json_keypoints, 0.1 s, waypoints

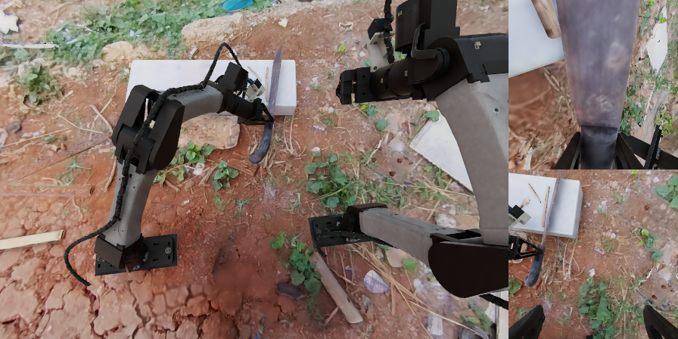R 294 -296 370, 50 -2 -87, 0 -100 3, 93. L 379 -117 117, -13 -77 -62, -26 -58 77, 31. Camera -6 -6 796, 30 -6 -95, -12 -99 3
{"right": {"points": [234.7, -293.1, 474.0, 294.0, -239.5, 368.1, 294.3, -352.6, 371.5]}, "left": {"points": [394.1, -23.7, 191.9, 372.3, -131.3, 137.1, 385.4, -101.8, 97.8]}}

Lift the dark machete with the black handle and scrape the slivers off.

{"right": {"points": [234.4, -294.4, 474.3, 293.8, -239.7, 369.1, 295.0, -352.9, 371.8]}, "left": {"points": [397.0, 23.8, 161.8, 373.6, -70.5, 90.7, 376.9, -57.8, 75.6]}}
